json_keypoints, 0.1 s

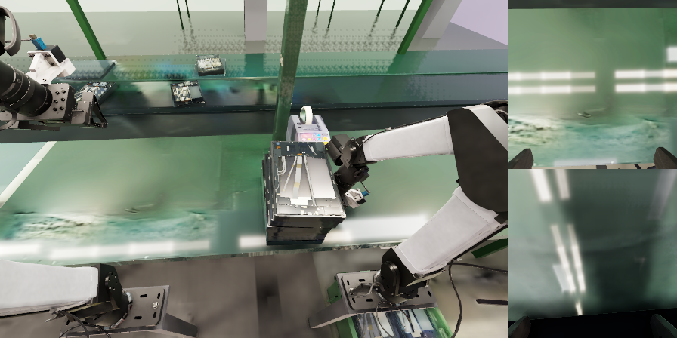R 235 -209 18, -5 34 -94, -100 4 6, 94. L 286 351 316, 48 -2 -88, -2 -100 1, 95. Camera -89 15 580, 66 -5 -75, -7 -100 1
{"right": {"points": [240.9, -249.1, 130.8, 292.3, -210.9, 14.4, 178.4, -206.2, 21.7]}, "left": {"points": [227.9, 353.6, 421.6, 284.5, 294.0, 317.1, 286.6, 408.5, 315.7]}}

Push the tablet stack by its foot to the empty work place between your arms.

{"right": {"points": [257.7, -218.4, 126.7, 315.1, -173.8, 15.4, 200.6, -169.8, 16.9]}, "left": {"points": [227.8, 353.6, 421.7, 284.5, 294.0, 317.2, 286.5, 408.5, 315.8]}}
